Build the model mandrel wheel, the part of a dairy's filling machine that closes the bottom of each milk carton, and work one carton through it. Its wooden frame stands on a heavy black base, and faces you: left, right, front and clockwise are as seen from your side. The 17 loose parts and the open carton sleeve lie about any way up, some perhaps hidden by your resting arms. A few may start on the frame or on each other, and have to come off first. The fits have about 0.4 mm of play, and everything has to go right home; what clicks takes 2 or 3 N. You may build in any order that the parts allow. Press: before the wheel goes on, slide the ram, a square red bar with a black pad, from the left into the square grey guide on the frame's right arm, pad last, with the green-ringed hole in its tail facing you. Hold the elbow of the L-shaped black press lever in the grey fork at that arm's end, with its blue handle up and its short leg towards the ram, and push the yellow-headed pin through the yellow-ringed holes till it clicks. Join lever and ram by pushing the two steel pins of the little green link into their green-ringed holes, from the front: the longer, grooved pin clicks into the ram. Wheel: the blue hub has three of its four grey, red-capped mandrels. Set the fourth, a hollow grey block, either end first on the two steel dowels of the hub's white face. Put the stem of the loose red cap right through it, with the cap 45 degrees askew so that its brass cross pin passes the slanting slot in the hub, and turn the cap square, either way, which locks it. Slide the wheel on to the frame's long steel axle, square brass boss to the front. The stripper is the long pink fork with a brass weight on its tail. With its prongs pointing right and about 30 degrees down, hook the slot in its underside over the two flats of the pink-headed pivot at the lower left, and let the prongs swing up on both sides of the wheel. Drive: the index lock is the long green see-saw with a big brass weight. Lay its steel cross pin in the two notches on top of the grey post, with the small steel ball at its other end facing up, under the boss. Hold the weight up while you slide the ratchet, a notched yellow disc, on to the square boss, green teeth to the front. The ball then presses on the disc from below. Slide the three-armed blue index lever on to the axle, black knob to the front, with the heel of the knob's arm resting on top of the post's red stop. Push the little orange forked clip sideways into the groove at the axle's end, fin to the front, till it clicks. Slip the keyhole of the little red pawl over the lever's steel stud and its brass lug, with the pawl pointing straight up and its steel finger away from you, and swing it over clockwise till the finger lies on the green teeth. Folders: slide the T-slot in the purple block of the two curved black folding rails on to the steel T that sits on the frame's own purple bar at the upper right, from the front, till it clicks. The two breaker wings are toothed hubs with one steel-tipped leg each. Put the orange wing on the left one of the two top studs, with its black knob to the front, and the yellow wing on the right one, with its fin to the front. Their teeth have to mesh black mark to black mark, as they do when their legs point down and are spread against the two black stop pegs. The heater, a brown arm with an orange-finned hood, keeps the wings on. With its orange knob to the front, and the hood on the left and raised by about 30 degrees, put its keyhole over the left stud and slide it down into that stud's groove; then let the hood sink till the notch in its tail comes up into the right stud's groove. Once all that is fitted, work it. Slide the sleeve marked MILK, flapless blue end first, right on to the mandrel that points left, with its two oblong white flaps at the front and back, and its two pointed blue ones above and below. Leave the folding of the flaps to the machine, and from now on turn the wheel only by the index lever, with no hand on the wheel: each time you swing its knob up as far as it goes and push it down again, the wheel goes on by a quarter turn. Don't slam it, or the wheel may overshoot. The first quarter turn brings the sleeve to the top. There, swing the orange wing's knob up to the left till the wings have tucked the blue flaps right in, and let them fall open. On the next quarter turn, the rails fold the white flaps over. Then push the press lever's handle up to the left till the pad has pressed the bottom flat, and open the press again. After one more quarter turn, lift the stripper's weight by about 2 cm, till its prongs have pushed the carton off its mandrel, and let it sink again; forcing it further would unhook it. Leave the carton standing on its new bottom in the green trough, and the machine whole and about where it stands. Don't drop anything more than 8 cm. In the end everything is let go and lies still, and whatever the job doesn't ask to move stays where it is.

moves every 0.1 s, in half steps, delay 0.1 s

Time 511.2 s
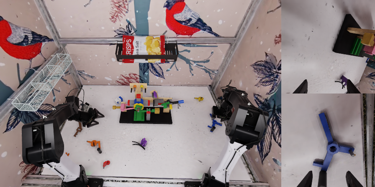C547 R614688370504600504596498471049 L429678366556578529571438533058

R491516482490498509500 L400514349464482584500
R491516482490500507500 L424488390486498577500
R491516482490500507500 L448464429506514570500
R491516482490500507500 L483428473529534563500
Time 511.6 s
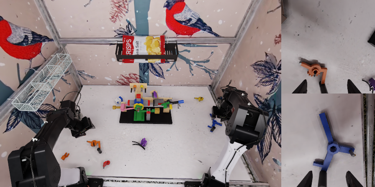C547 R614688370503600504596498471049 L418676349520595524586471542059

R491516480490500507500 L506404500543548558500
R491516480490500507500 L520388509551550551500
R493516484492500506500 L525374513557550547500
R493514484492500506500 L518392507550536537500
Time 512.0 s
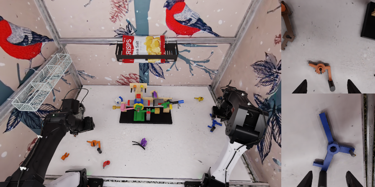C547 R614688370503600504596498471049 L422662347506590543598487512059

R493514484492500506500 L510414505540524528500
R493514484492500506500 L498450506525510519500
R493514484492500506500 L492470508515502511500
R493514484492500506500 L491480511510498507500
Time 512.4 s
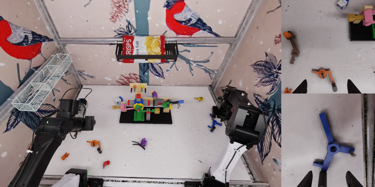C547 R614689370503600503596498471049 L426652347505582557600497495059

R493512484492500506500 L491482511510498505500
R495508486494500504500 L490482509510496505500
R497504490 L490482509510496505500
R498502494 L493482510510496505500
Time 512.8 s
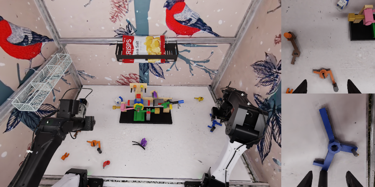C547 R613690368501600501596499471049 L426652347504582557600499494059

R498502494 L492482508510496503500
R498502496 L492482508510496503500
R498502496 L492482508510496503500
R498502496 L492482508510496503500
R498502496 L492482508510496503500
R498502496 L492482508510496503500
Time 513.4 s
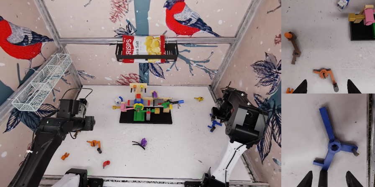C547 R613690368501600501596499471049 L425652347504582557600499495059

R498502496 L494482508508496504500
R500502496 L496486508506498502500
L498492506
L498494504
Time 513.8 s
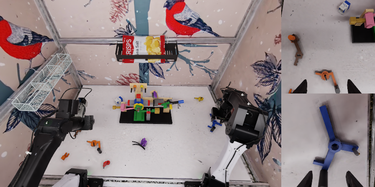C547 R613690368501600500596500471049 L425650348502580559600501495059

L498496502
L500496502
L500496502
L500496502
L498496502
L498496502
L498496502
L500496502
R502508504502498500500 L500496502
R504516506504498498500 L500496502
R504528508 L500496502
R507534510 L500496502
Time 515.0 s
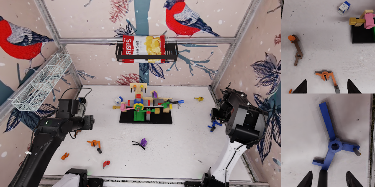C547 R613692367500600499596500472049 L425650348502580560600501495059

R509532514506498498500
R509520514506498496500
R509516514506500496500
R507512512506500498500
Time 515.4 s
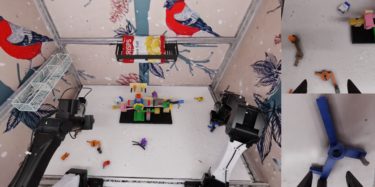C547 R613697367500600499596500472049 L425649348502580560600501495059

R505516510
R504518508
R504514508
R504510508
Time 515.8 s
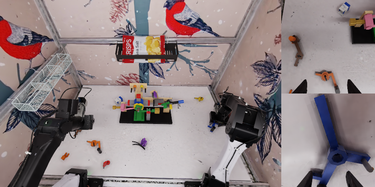C547 R613699367500600499596500472049 L425649348502580560600501496059

R504508508502500498500
R502506508
R502504508
R502500508
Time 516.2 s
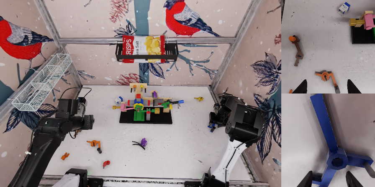C547 R613701366500600499596500472049 L425649348502580560600501496059

R504498508
R504498508
R504498508
R502498508
R504498508
R502498508
R502498508
R502498508
R502498506
R502498508
R502498508
R502498508
R502498506
R502498508
R502498506
R502498506
R502498506
R502498506
R502498506
R502498506
R502498506
R502498504
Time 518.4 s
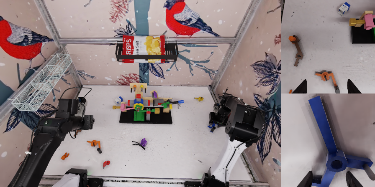C547 R613701367500600500596500472049 L425649348502580560600501496059

R502498504
R502496504
R502496502
R502496502
R502496504
R502496504
R502496502
R502496502
R502496504
R502496504
R502496504
R502496502
R502496502
R502496502
R502496504
R502496504
R500496504
R502496504
R502496504
R502496502
R502496504
R500496504
R500496504
R502496504
R502496502
R502496502
R500498502
R500496504
R500496504
R502496502
R502496502502500500460
R502496502502500500460
R500496504502500500476
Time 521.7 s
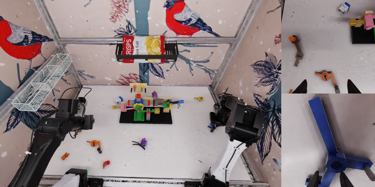C547 R613701367500600500596500472022 L425649348502580560600501496059

R500498502500500500493
R500498500500500500493
R500498500500500500494
hold
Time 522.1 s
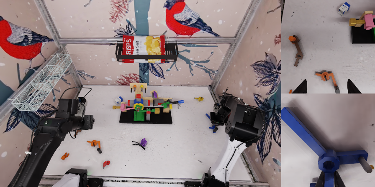C547 R613701367500600500596500472014 L425649348502580560600501496059

hold
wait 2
R496482496498500500490
R493466490496500502490
R498450496498500500490
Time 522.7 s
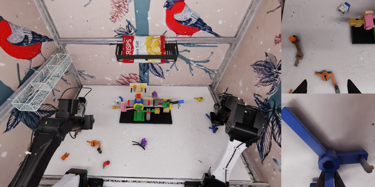C547 R613701367500600499596500472014 L425649348502580560600501496059

R504438506504500498490
R504448506
R502460502
R500470498
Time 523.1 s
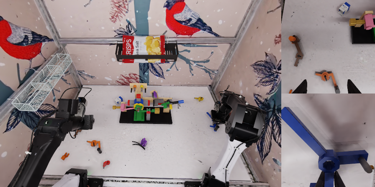C547 R613697367499600498596500472014 L425649348502580560600501496059

R500470500
R500470502506500498490
R500470504506500498490
R502470504506500496490
R502470504506500496490
R502470504506500496490
R502470504506500498490
R502470504508500498490
R502470506508500498490
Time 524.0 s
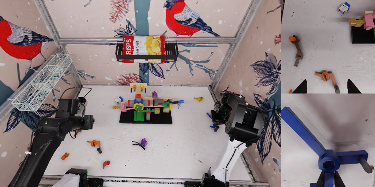C547 R613697367499600497596500472014 L425649348502580560600501496059

R502470506508500496490
R502470506508500496490
R502470506508500496490
R504470506508500496490
R504470506508500496490
R502474504506500496490
R502480504
R502482504
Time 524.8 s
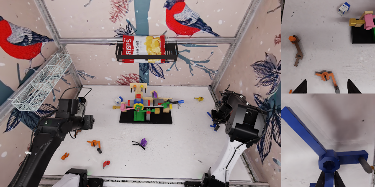C547 R613695367499600499596500472014 L425649348502580560600501496059

R502482502
R502482504
R502482502
R502482504
R502482504
R493478516510492493490
R484472531513484487490
R459436556527470475490
R436406573538460466490
R418376576548454461490
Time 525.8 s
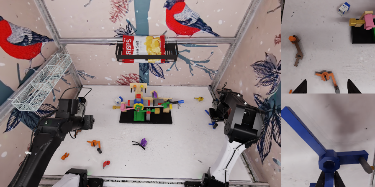C547 R609692371505600504598496481013 L425649348502580560600501496059

R414362575556454459490
R413360563558458461490
R413362553556460463490
R410362543556462467490
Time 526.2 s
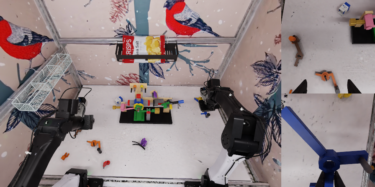C547 R592672381517593533598481504013 L425649348502580560600501496059

R408358535558464469490
R407356519561468473490
R406350509565470477490
R410346495567472480490
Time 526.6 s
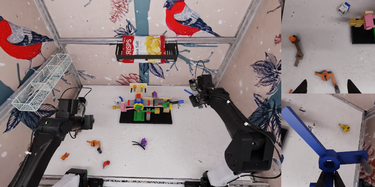C547 R575652384518578560592466518013 L425649348502580560600501496059

R411344487567474484490
R416342472567476488490
R420340464570478492490
R429340450570480496490
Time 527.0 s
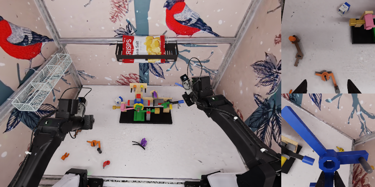C547 R558631378509556582586454523013 L425649348502580560600501496059

R437338439572482498490
R437352453572486490490
R434368469571490484490
R418414498561496471490
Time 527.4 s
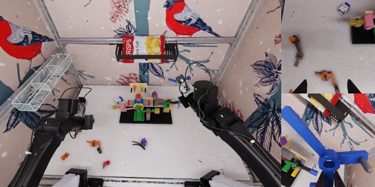C547 R545611368496528596580444520013 L425649348502580560600501496059

R407448517554502461490
R403474517546508460490
R408486511542512464490
R421484492540516470490
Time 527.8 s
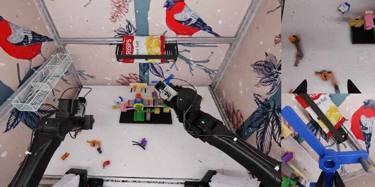C547 R526609369492511599563424513013 L425649348502580560600501496059

R433480480539516476490
R438486465535518478490
R442496457531518480490
R445512445525518481490
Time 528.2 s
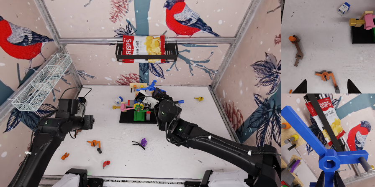C547 R510613366493499600546411502013 L425649348502580560600501496059

R453522438519520483490
R464528428515520485490
R472532423511520485490
R483546411507520486490
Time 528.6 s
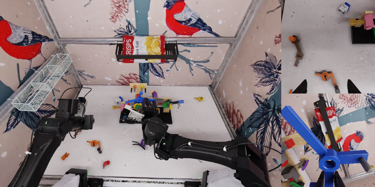C547 R498620355495492600530405494014 L425649348502580560600501496059

R487560401501520484490
R490580392495514482490
R494592392491510480490
R503598438493510482490
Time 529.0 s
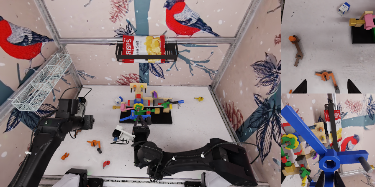C547 R491633338497492600513401493014 L425649348502580560600501496059

R505604484495510484490
R519608547497512486490
R529612585497512488490
R533598600496510494490
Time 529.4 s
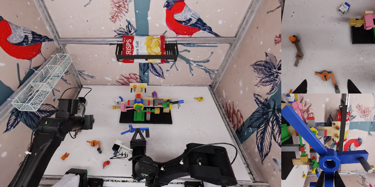C547 R491650336500495600497400495014 L425649348502580560600501496059

R525586597496504496490
R514554567
R505532548498496504490
R497514522500494508490
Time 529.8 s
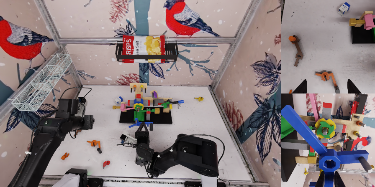C547 R497662351508498600490400499014 L425649348502580560600501496059

R494508508500494508490
R494506504500496508490
R498504502500498508490
R500504504502498508490
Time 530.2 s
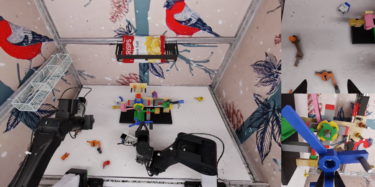C547 R496663353506499600490400499014 L425649348502580560600501496059

R500500504502498508490
R500500502502500508490
R500500502502500508490
R500500502502500508490
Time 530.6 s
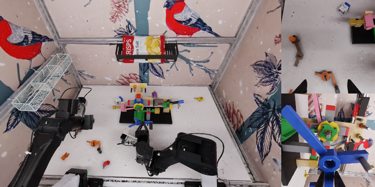C547 R496663353505499600490401499014 L425649348502580560600501496059

R500500502502500508490
R500500502502500508490
R500500502502500508490
R502498502502500508490
R502496502502500508490
R502496502502500506490
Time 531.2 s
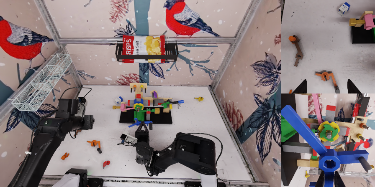C547 R496664353505498600491400499014 L425649348502580560600501496059

hold
hold
hold
hold
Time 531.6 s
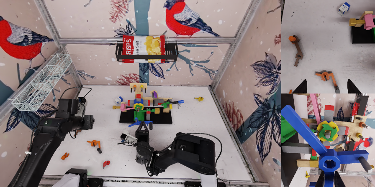C547 R496663353506498600493400498014 L425649348502580560600501496059

hold
hold
R498502506
R497502512498496498490
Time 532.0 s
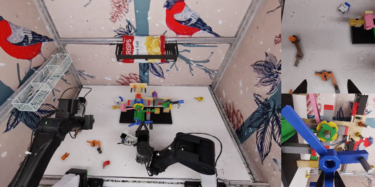C547 R496663353506498600494400498014 L425649348502580560600501496059

R497502526
R496502536
R496498542
R492496544
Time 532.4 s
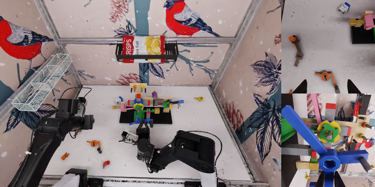C547 R497664357505498600493400499014 L425649348502580560600501496059

R490498541
R490500535
R491502524500498498490
R491500520
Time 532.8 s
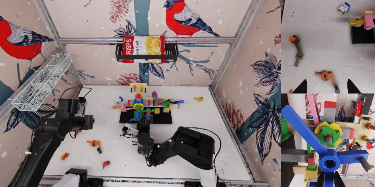C547 R498664364505498600493400499014 L425649348502580560600501496059

R493500518
R493494520
R495494520
R495496520
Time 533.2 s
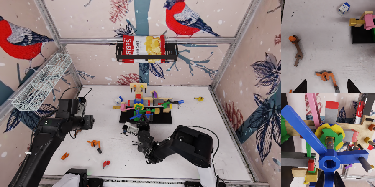C547 R498664367505498600493400498014 L425649348502580560600501496059

R495498512
R495498510
R492498508
R494496506
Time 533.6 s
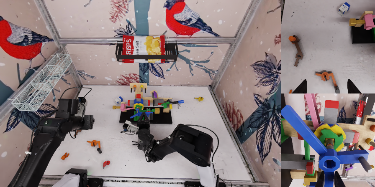C547 R498664368505498600493400498014 L425649348502580560600501496059

R494498506
R494498504
R494498502
R496498502
R496496502
R496496502
R496496502
R496496502
R496496502
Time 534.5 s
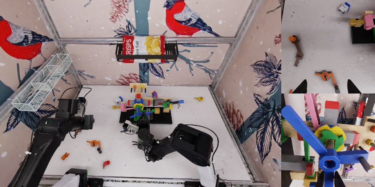C547 R498664369505498600493400498014 L425649348502580560600501496059

R496496502
R498496502
hold
hold
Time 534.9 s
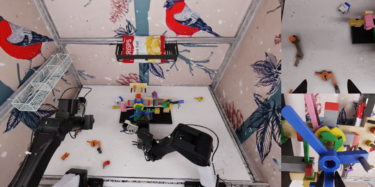C547 R497664369505498600492400499014 L425649348502580560600501496059

hold
R500498502
R500498504
R500498506
R500498506
hold
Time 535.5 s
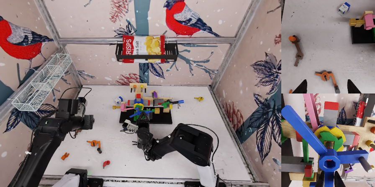C547 R497663370505498600492400499014 L425649348502580560600501496059

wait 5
R498502502
R498500504
R500502506
R500504506
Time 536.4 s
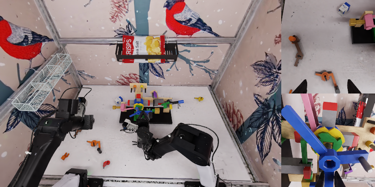C547 R497663370505498600493400498014 L425649348502580560600501496059

R500506508
R501506510
R501506512
R501504516
R503504516
R503504518
R503504518
R503504518
R503504518
R501504518
R503504518
R503504518
R503504518
R501504518
R501504512
R500504506
R500502500
R500502494498502500490
R499502490
R499502486
R499500480
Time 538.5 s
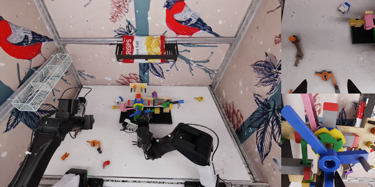C547 R497663371505499600492400499014 L425649348502580560600501496059

R501498480
R503500478
R505500478
R507500482
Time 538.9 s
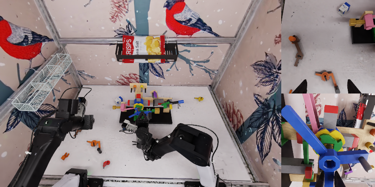C547 R496664369504499600492400499014 L425649348502580560600501496059

R509500483
R509500485
R509500487
R509500487
R509500487
R509500487
R509500487
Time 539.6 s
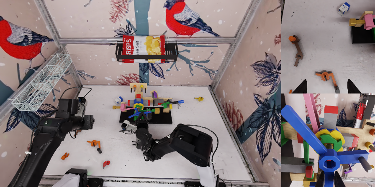C547 R496664369505499600492400499014 L425649348502580560600501496059

R507498490
R506492494
R504488496
R502488498
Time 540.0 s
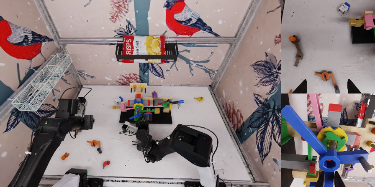C547 R497665368505500600491400500014 L425649348502580560600501496059

R502488498
R502488498
R502488498
R502488498
R502488498
R502488498
R500490498
R500492498
R500496500
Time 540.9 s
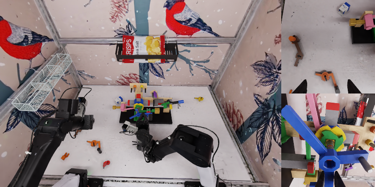C547 R497664367505499600492400499014 L425649348502580560600501496059

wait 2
R502498506
R503496512
R503496514
R501496514
R501496516
R501496516
R501498514
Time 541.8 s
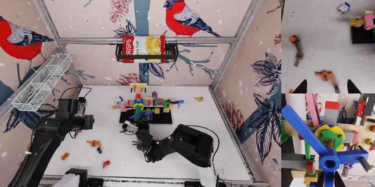C547 R497664368506499600493400499014 L425649348502580560600501496059

R497498510
R495496510
R497496510
R495498510
R497496510
R497498510
R497496510
R497496510
R497496510
R497498510
R497496510
R496498508
